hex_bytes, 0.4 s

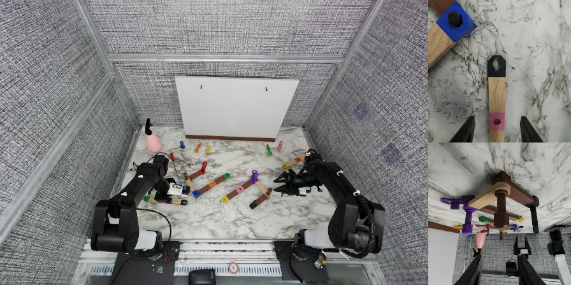R 291 760 368, -69 71 14, -20 0 -98, 40. L -201 818 337, 20 98 -2, -11 0 -99, 50. Camera 886, 0 77 64, 100 0 0

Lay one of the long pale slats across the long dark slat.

80080080080080080091C7D67F18D57EF8007FD887
